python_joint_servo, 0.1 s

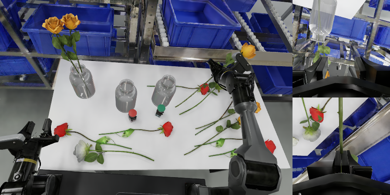R joints -2 95 -85 -6 43 43, 458 -335 276, 68 -12 -72, 53 76 38, 1. L joints 4 11 -9 6 17 -19, 189 324 211, 96 13 -24, -18 96 -22, 47. Camera -2 15 845, 48 -9 -88, 5 -99 13
right.servo_j([-0.042, 1.667, -1.489, -0.112, 0.751, 0.757])
right.gripper.move(0.001)
left.servo_j([0.063, 0.198, -0.152, 0.113, 0.302, -0.340])
left.gripper.move(0.047)

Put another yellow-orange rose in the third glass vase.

right.servo_j([0.024, 1.576, -1.559, -0.117, 0.603, 0.757])
right.gripper.move(0.000)
left.gripper.move(0.048)
